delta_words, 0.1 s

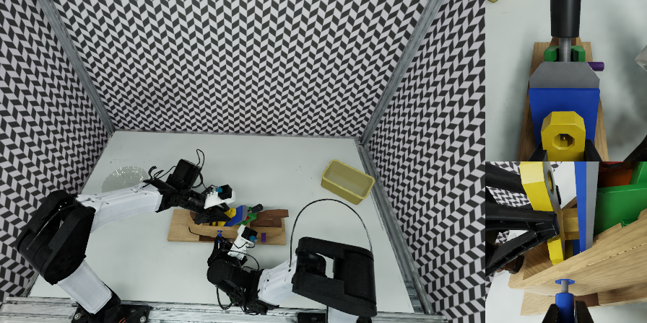R -62 748 320, -34 34 88, 68 73 -2, 13. L -43 709 387, 79 61 -2, -3 0 -100, 26. Camera 817, 1 76 65, 100 -1 0

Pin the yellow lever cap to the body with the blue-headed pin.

R down 1 away 6 tipright 1 close 13 L right 0 tipaway 0 close 26
